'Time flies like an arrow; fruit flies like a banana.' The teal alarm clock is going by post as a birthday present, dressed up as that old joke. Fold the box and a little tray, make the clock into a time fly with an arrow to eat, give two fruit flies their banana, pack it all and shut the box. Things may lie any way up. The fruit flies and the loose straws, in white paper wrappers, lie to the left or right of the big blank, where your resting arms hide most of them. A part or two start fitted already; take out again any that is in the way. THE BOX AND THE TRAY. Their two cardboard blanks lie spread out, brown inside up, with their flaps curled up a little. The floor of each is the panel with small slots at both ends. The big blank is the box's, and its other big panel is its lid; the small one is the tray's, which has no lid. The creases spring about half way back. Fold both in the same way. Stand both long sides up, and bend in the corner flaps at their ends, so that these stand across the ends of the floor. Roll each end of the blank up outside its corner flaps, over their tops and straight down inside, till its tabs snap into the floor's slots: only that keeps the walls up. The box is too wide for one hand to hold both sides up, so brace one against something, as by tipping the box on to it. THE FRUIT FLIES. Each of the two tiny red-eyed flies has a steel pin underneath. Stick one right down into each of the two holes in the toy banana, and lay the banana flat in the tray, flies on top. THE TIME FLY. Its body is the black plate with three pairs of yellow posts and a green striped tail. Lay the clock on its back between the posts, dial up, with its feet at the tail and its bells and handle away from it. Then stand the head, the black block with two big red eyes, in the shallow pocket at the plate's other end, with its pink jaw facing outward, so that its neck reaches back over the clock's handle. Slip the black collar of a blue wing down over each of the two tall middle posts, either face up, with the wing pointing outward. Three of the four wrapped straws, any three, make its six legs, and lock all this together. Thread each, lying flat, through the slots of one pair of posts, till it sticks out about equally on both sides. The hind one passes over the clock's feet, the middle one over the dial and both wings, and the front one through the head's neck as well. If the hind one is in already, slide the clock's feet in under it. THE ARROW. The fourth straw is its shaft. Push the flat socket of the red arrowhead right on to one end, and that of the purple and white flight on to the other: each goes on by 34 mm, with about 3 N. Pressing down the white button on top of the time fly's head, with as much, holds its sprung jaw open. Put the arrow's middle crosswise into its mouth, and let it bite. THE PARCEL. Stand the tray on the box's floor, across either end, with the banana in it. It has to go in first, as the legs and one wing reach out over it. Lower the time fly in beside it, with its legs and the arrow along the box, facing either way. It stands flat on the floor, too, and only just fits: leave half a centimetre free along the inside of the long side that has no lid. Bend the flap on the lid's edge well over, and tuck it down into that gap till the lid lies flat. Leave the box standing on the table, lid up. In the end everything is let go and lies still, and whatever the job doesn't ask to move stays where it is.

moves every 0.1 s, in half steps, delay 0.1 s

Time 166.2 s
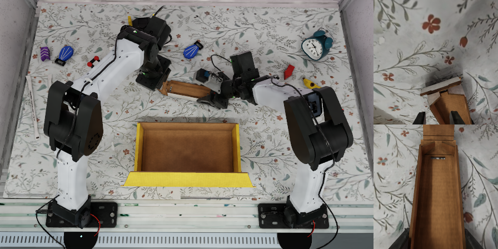C572 R512717349425564516520500598051 L481707352517598506550486586023

L493462540541548466500
L491462540542548467495
L492462538542548469495
L493460536542548469494
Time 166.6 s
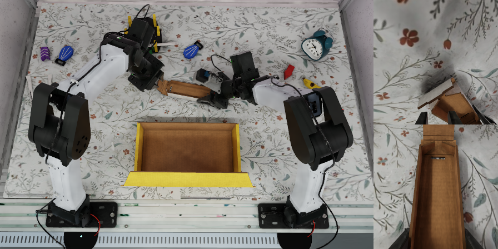C572 R512717349425564516520500598051 L479708354533594511563469571019

L494458534542550467500
L492458531542550467495
L489458530542548467500
L489458528542548467500
